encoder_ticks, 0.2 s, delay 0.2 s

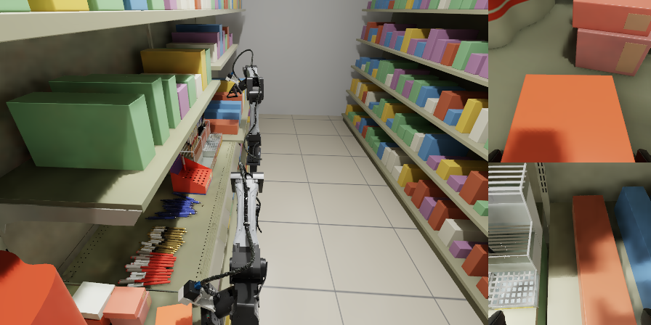R joints -81 90 97 -79 -54 -71, 182 -594 311, 83 -5 -56, -3 -100 3, 93. L joints 93 123 92 -37 64 64, 123 777 135, 88 22 -41, 25 -97 2, 92. Camera -51 1125 804, 7 -86 -51, -100 -8 0
1128,3075,3150,1146,1431,1238,93,3109,3442,3091,1629,2772,2777,92

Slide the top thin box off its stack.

1128,3075,3150,1146,1431,1238,93,3074,3418,3219,1475,2754,2756,93
